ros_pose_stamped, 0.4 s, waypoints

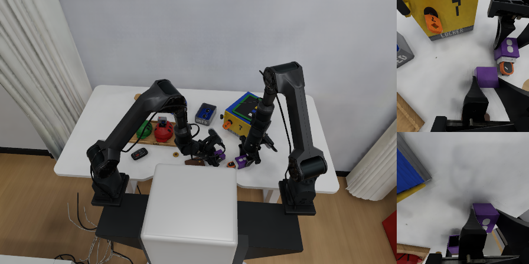R 230 -177 23, -8 15 -99, -92 -40 1, 42. L 236 -55 33, 34 -56 -75, -85 -52 0, 39. Camera -478 -11 983, 67 3 -74, 5 -100 0
right_pose: {position: {x: 0.2299, y: -0.1767, z: 0.0228}, orientation: {x: -0.834, y: 0.545, z: 0.074, w: 0.041}}
right_gripper: {position: 0.0420}
left_pose: {position: {x: 0.2362, y: -0.0550, z: 0.0331}, orientation: {x: 0.817, y: -0.458, z: 0.306, w: 0.173}}
left_gripper: {position: 0.0393}

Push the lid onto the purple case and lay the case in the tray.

right_pose: {position: {x: 0.2298, y: -0.1787, z: 0.0209}, orientation: {x: -0.835, y: 0.545, z: 0.067, w: 0.037}}
right_gripper: {position: 0.0000}
left_pose: {position: {x: 0.1970, y: -0.0564, z: 0.0312}, orientation: {x: 0.796, y: -0.494, z: 0.296, w: 0.184}}
left_gripper: {position: 0.0000}
